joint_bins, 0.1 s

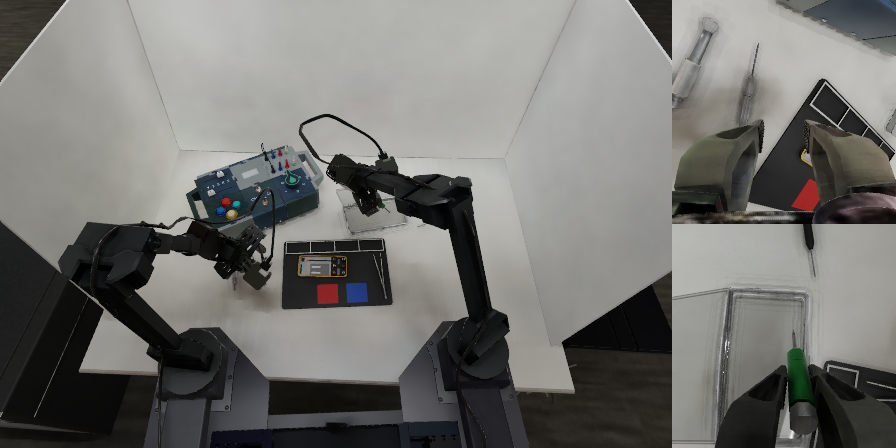R joints 33 36 -5 -32 77 125, 421 -137 123, 8 -54 -84, -98 -18 2, 13. L joints -9 2 59 111 -13 15, 292 195 83, 36 -28 -89, 55 -71 44, 34. Camera -193 10 961, 55 -3 -84, -5 -100 0

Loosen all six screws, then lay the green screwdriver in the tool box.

128 133 129 127 123 131 0 128 127 134 157 148 132 129
